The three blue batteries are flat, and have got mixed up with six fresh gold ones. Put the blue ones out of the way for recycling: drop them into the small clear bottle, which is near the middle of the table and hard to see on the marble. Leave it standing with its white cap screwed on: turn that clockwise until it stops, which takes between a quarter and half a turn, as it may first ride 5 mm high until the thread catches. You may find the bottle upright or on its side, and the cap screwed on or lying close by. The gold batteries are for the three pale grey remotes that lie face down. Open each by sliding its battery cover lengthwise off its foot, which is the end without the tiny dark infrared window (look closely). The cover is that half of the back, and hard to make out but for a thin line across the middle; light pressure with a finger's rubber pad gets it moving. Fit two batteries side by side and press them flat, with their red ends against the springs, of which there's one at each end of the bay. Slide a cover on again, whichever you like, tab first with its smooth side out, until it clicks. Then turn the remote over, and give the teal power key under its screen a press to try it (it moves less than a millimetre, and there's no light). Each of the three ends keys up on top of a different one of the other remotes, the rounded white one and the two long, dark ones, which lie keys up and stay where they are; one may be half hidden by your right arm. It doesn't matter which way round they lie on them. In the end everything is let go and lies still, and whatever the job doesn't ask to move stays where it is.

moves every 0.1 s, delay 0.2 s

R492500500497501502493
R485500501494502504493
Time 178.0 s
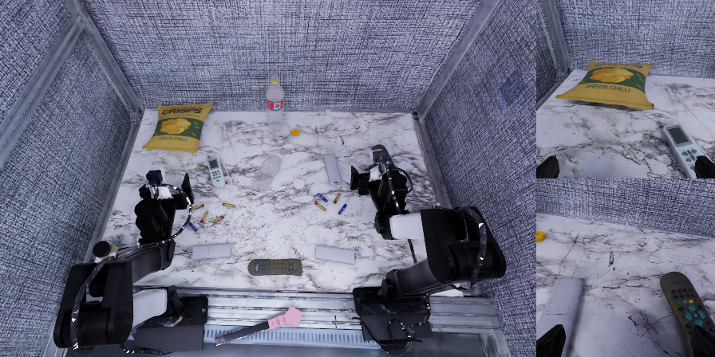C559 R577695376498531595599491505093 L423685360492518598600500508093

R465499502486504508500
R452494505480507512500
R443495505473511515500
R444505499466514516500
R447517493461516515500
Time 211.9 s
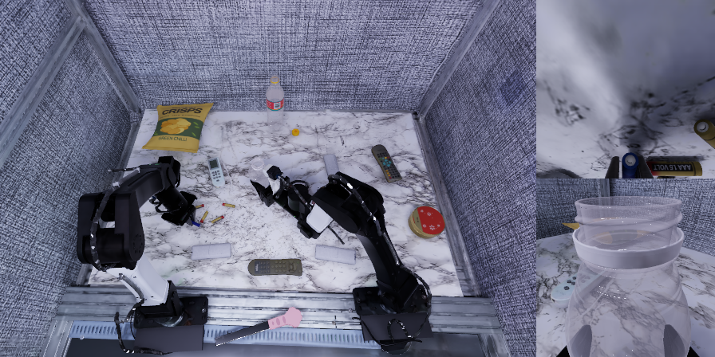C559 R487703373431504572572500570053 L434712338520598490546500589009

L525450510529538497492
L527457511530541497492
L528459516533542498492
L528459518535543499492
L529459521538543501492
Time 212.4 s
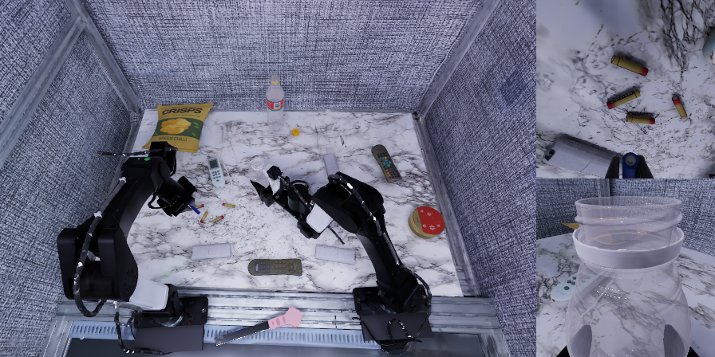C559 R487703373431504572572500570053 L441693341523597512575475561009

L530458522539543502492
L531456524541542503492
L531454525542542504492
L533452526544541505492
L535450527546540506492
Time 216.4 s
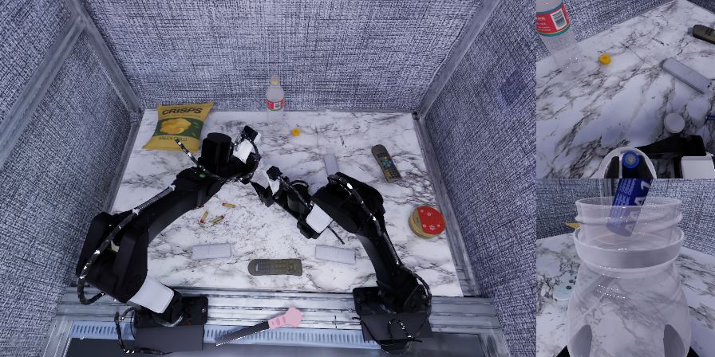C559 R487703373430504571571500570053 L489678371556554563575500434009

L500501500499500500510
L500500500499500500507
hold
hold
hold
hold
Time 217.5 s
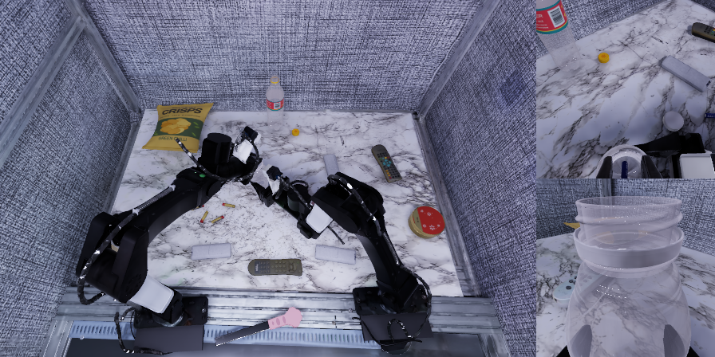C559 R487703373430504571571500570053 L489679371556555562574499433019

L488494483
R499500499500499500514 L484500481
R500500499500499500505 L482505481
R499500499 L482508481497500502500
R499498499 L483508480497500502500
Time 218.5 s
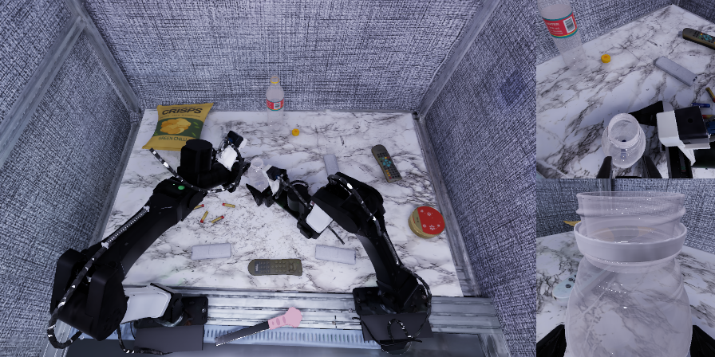C559 R487704373430505571571500570089 L480670361557552563574500433019

L488529487501504497500
R506497494499500499500 L491531492504505496500
R513496488497500497500 L494526497508506494500
R526492476493500493500 L496522500510507493540
R534478470492500492500 L497521501511507493540
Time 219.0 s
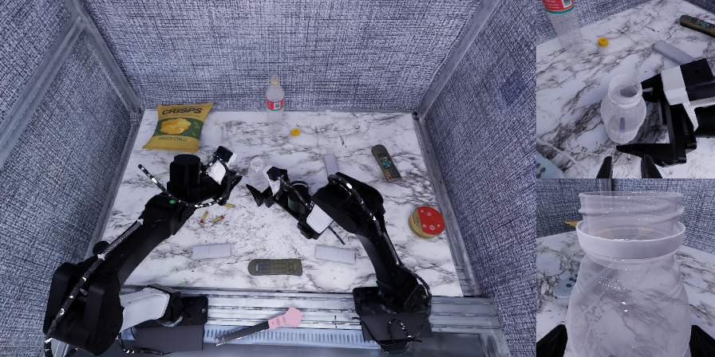C559 R489707371430508571571500570090 L473681354561551561572496431019

R541473474483504492500 L498523502511507493540
R545481482474508492500 L498524500511507493535
R549498490463513491500 L499523501511507493526
R555517491454516488500 L500520502511506493509
R557530488448519487500 L503516505511505494500
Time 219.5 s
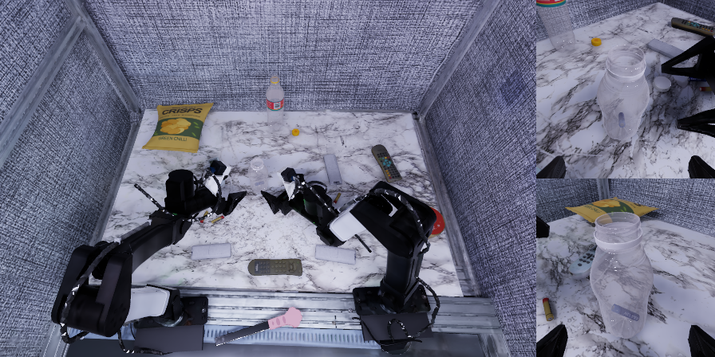C559 R502695362433522571574505567090 L471690354568542560568495427088

R556531485446521488500 L506513506511504495500
R556525482447523490460 L508511508510503495500
R557521478448525491460 L510510508508502495500
R558518476450527491460 L510511507506501496500
R557513473451528492474 L511509506505500496500
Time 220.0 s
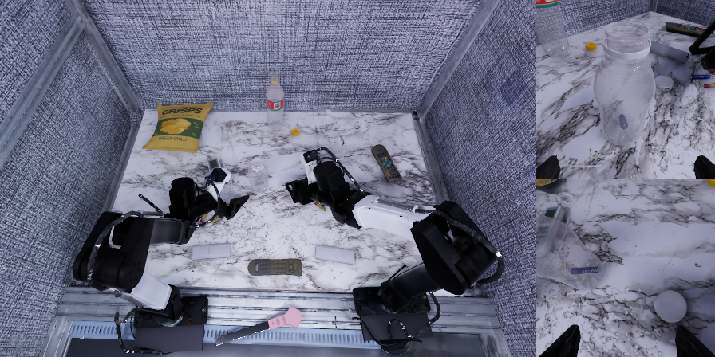C559 R521698362454563562588529537060 L473699357573533560564498423092

R556510472453529492485 L508505504504500497500
R555510471453530492500 L503501503503499498500
R554512469453531492500 L499499503502498498500
R553509468453532492500 L499501502
R551507467455532491500 L499503502
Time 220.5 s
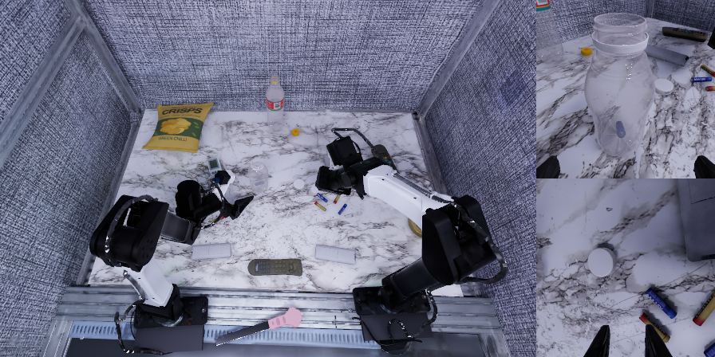C559 R542700360477593530594530481026 L476701358575528560563499422092

R549505467456532491500 L499504501
R537515468465524492500 L499505500
R526523469473517494500 L499504500
R514527473482510496500 L499503499
R507528479488505497500 L499503498
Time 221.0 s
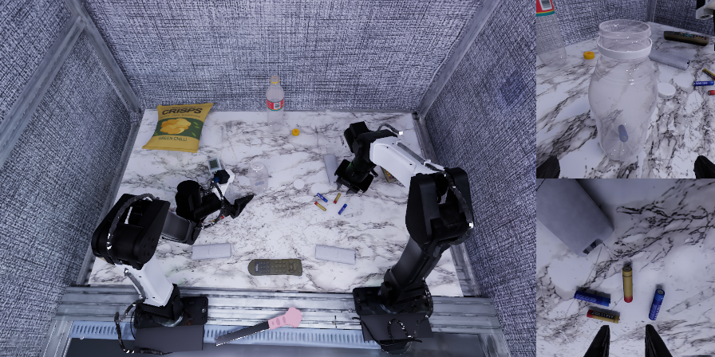C559 R557706357487599498581510442026 L476701359575526561563499423092

R504522484492503498500 L500503498
R503516489495502499500 L500503498
R503507492496501499500 L500503498
R503502491496501499500 L500502498
R503500490495501499500 L500502498
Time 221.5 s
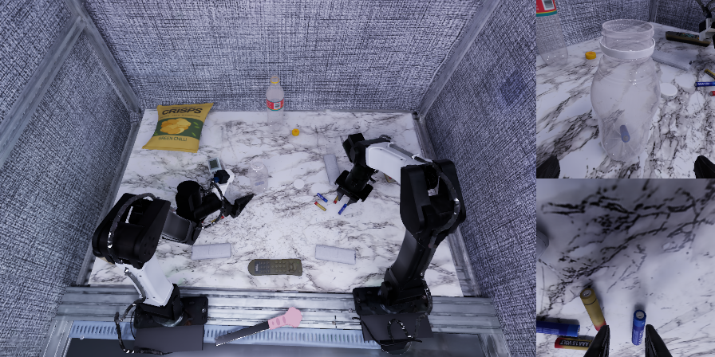C559 R559716354488599489578503438026 L476701359574526562564499423092

R504499489495501499500
R504499488494501499500
R504499487494501499500
R504499487494501498500
R503499489495501499500
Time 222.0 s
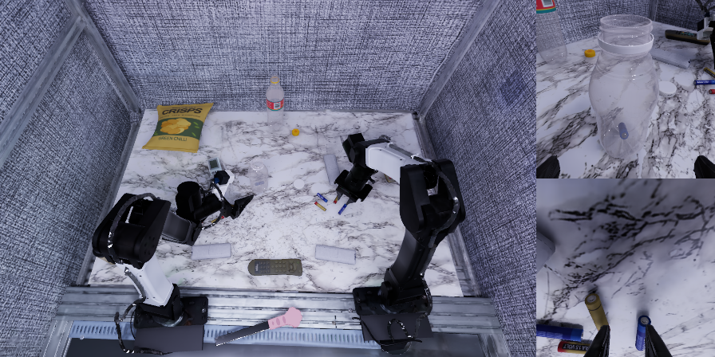C559 R559716354488599489578503437026 L476702359574527561564498423092

R502500492497501499500
R502500496
R501500498
hold
hold
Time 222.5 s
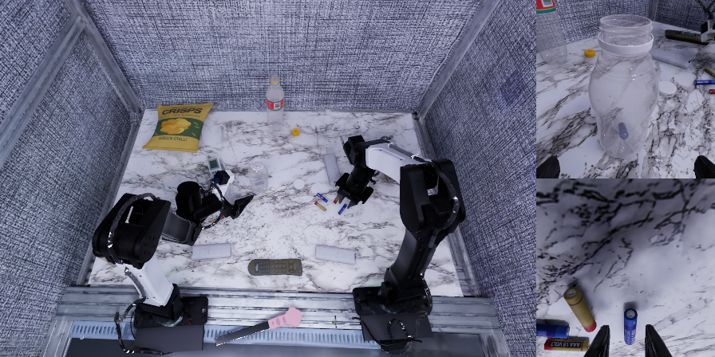C559 R559716351488598485577499437026 L476702359574527561564498423092

hold
L504501504502500499500
L508502508503500498500
R500499502 L513503514505500496500
R500499502 L516498521507499494500
R499499502 L517492527510498493500
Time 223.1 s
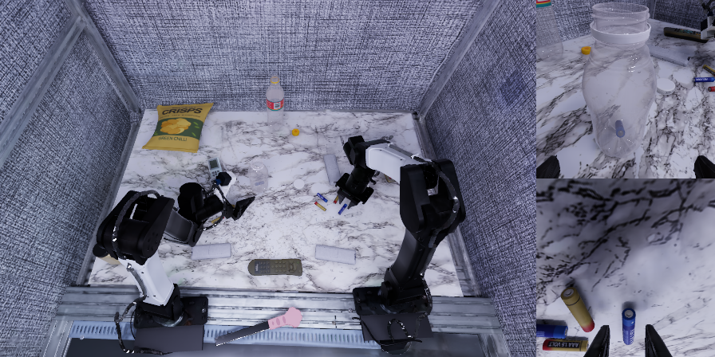C559 R559716351488598485577499437026 L477704359575528560563497423092

R499499502 L517488528511498492500
L517487527512498492500
L516489526511498492500
L515490523510498492500
L513490520509498493500
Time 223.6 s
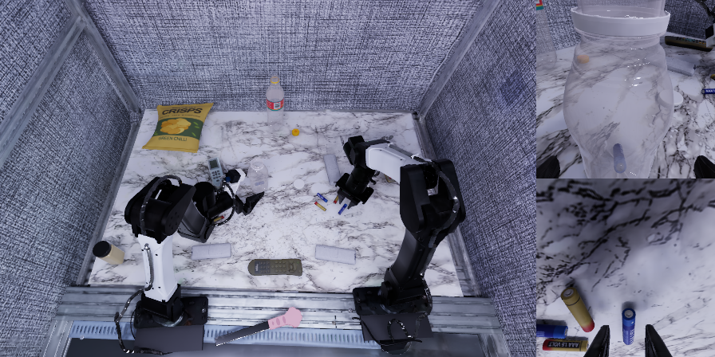C559 R559716351488598485577499437026 L486708366577518562563498422092

L507489515508498495500
L503488510506498496500
L500489507505498497500
L499491506504499498500
L500493505503499498500
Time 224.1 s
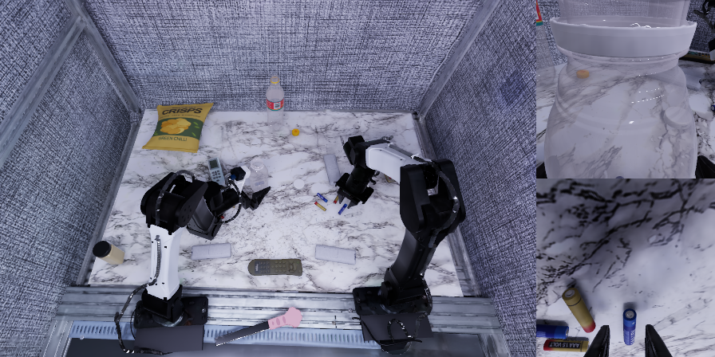C559 R559716351488598485577500436026 L489707370577511563563499423092

L500495505
L499496504
L499498502
hold
hold
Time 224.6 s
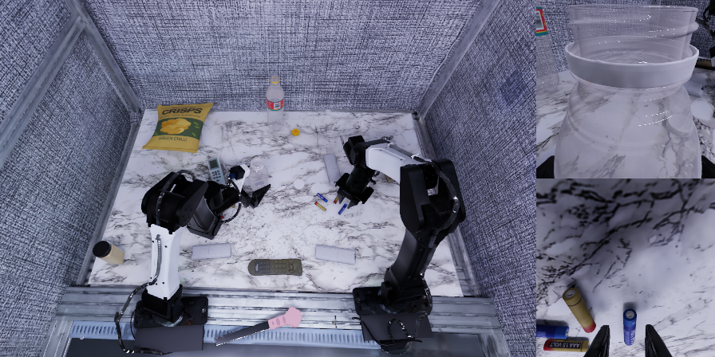C559 R559716351488598485577500436026 L489705371577508564564500423092

hold
hold
L500500501500500501460
L500500500500500501460
L500500500500500501470
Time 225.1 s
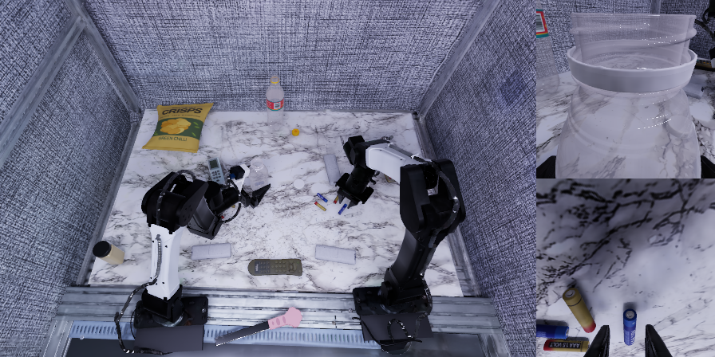C559 R559716351488598485577500436026 L489705371577508564564500423074

L500501500499500500486
L500501500499500500489
L500501500499500500490
L500501500499500501491
L500501500500500501491
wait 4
R500501499
R500503497499499500500
R500505496
R500508495
R501510495
R501513495
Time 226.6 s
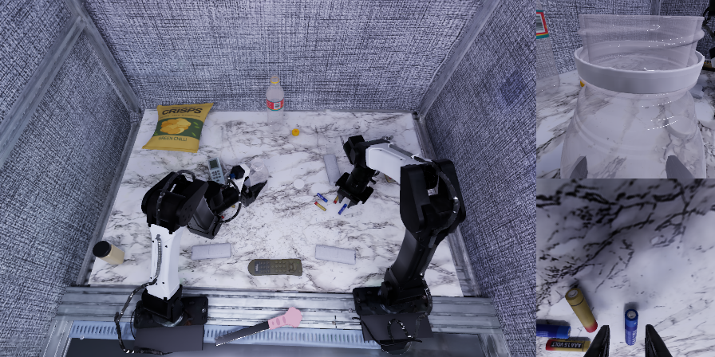C559 R559716352488598486577500436026 L489705371577508564564501423053

R502512493
R502511493497499499500
R502510492496499499500
R502510492496499499500
R502510491496499499500
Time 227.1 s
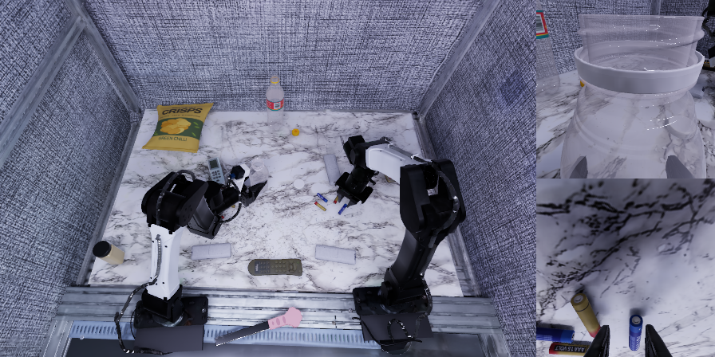C559 R559717353488598488577502437026 L489705371577508564564501423053

R502510491496499499500
R502509492496499499500
R501508494497500499500
R500506496
R500503498
hold
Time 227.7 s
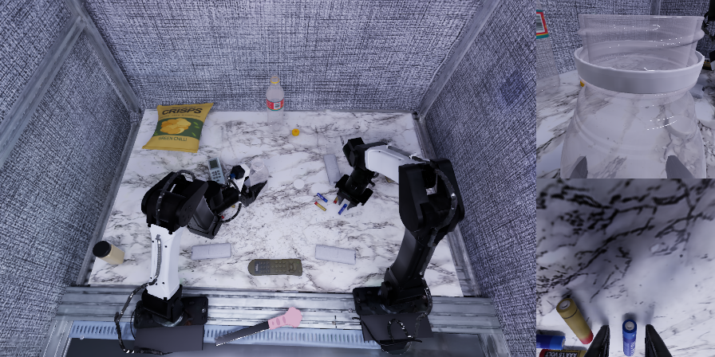C559 R560719350488598485577499437026 L489705371577508564564501423053

hold
hold
hold
R499500500500500500474
R499500500500499500474
R500499500500499500492
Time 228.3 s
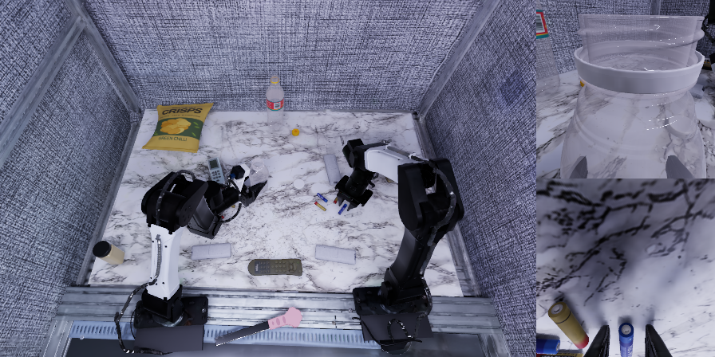C559 R560719350488598484577499436017 L489705371577508564564501423053

R500499501500500500492
R500499501500500500492
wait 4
R500490500
R500480500
R496458500504495502492
R492439500507491504492
R482434502516481508492
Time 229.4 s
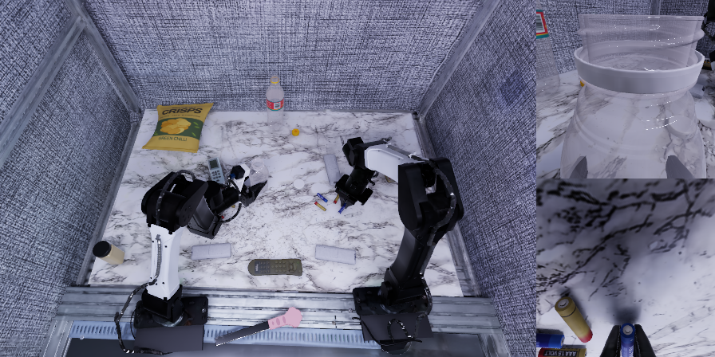C559 R559717351488598484577499437009 L489705371577508564564501423053

R475437503522472511492
R471449501526466512492
R468457504528463512492
R467460508530462512492
R466461510532462512492
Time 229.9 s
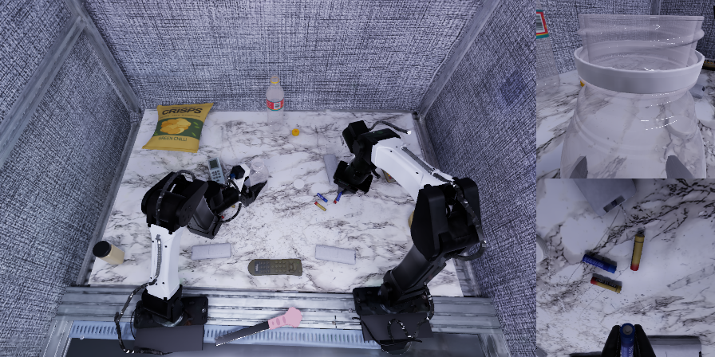C559 R551694353480598505592520466009 L489705371577508564564501423053

R465460512535462512492
R464459513537462512492
R462456515539462511492
R460454516541462510492
R456453517542463510492
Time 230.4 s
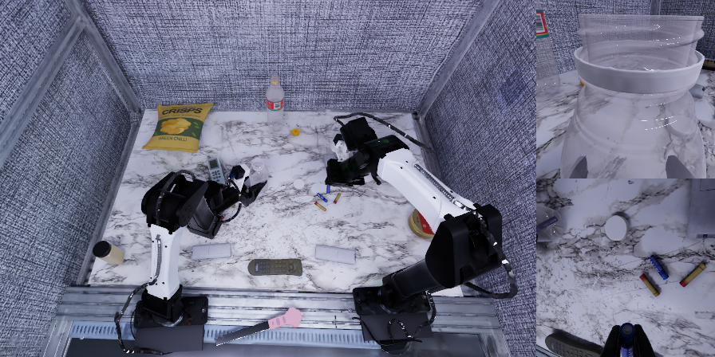C559 R539682355463589526592533520009 L489705371577508564564501423053

R454452517543464510492
R447450519545466510492
R441447520546467510492
R432450521541473510492
R427455524535478509492
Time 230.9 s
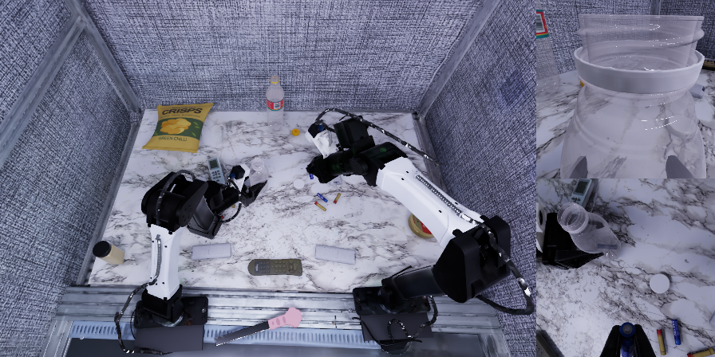C559 R524671360445573540574521564009 L489705371577508564564501423053

R423465528525487508492
R424470530519494507492
R440478526514499507492
R457485522511502506492
R477494518508504506492
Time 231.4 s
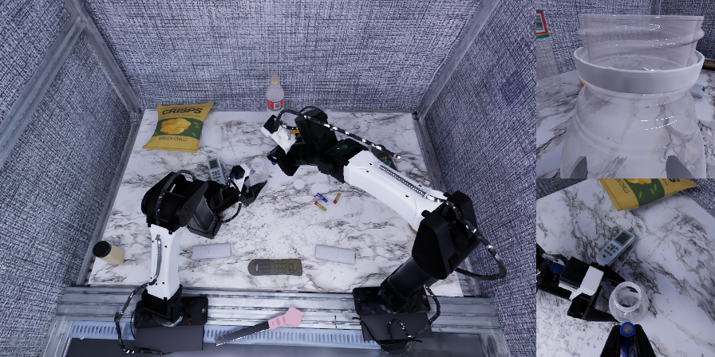C559 R493665367431559542553502585009 L489705371577508564564501423053

R487498516507504506492
R492500513507503507492
R494505509506502507492
R495512507505502506492
R495513507505502505492
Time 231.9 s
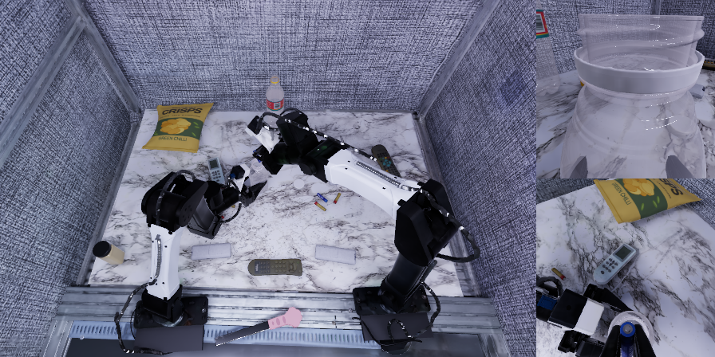C559 R488669370431557544554500584009 L489705371577508564564501423053

R494510508505501505492
R494508507505501506492
R496507505503501504492
R497502504503501504492
R497495504503501504492
